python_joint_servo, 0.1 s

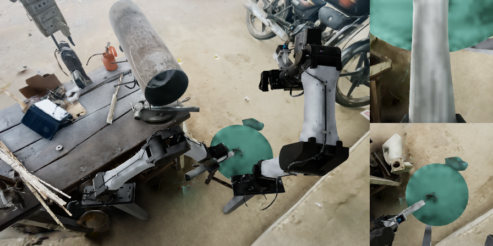R joints -13 77 97 -84 -7 -11, 274 -354 301, 45 2 -89, -1 -100 -3, 95. L joints -72 152 90 -12 -3 -11, 159 -154 -172, 14 -25 -96, -87 -48 0, 37. Camera -194 -8 848, 52 -2 -85, -7 -100 -2
right.servo_j([-0.234, 1.344, 1.689, -1.468, -0.122, -0.192])
right.gripper.move(0.095)
left.servo_j([-1.259, 2.649, 1.569, -0.205, -0.056, -0.193])
left.gripper.move(0.037)

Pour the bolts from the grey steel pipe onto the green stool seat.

left.servo_j([-1.257, 2.633, 1.593, -0.281, -0.047, -0.202])
left.gripper.move(0.000)
